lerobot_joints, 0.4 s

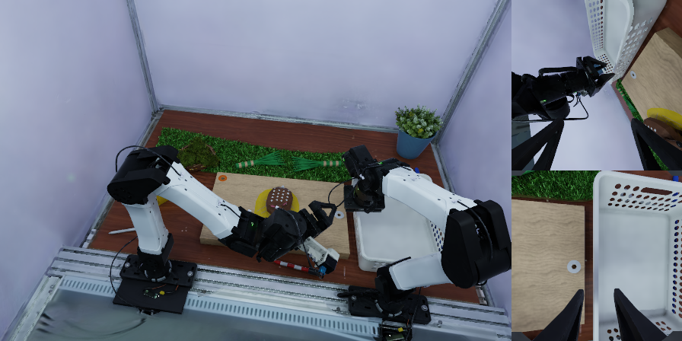R joints 30 66 46 -51 17 24, 231 -227 113, 42 -11 -90, 3 -99 13, 44. L joints -93 90 47 21 -50 93, 108 -107 193, 74 -63 -24, 6 41 -91, 93. Camera -440 -13 882, 70 9 -71, 15 -99 1
{"right_j1.pos": 30.2, "right_j2.pos": 66.2, "right_j3.pos": 46.3, "right_j4.pos": -50.9, "right_j5.pos": 16.9, "right_j6.pos": 23.8, "right_grip.pos": 47, "left_j1.pos": -92.6, "left_j2.pos": 90.4, "left_j3.pos": 46.6, "left_j4.pos": 21.3, "left_j5.pos": -49.6, "left_j6.pos": 92.6, "left_grip.pos": 99}

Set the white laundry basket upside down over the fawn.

{"right_j1.pos": 28.2, "right_j2.pos": 69.4, "right_j3.pos": 41.2, "right_j4.pos": -41.5, "right_j5.pos": 15.8, "right_j6.pos": 21.6, "right_grip.pos": 47, "left_j1.pos": -92.6, "left_j2.pos": 90.4, "left_j3.pos": 46.6, "left_j4.pos": 21.3, "left_j5.pos": -49.6, "left_j6.pos": 92.6, "left_grip.pos": 100}
